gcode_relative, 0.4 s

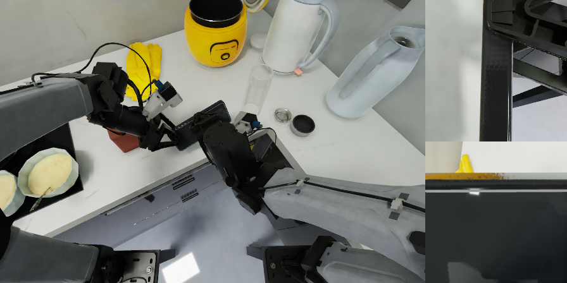R 322 13 112, 84 36 -41, -29 -34 -89, 73. L 299 83 107, 1 -77 -64, -85 -35 40, 51. Camera 53 0 549, 46 -2 -89, -2 -100 1

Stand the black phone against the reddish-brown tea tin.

T1 G91 G1 X0.0 Y0.0 Z0.0 A0.0 B0.0 C0.0 S59.7
T2 G91 G1 X0.0 Y-0.2 Z-0.1 A0.0 B0.2 C0.1 S0.0
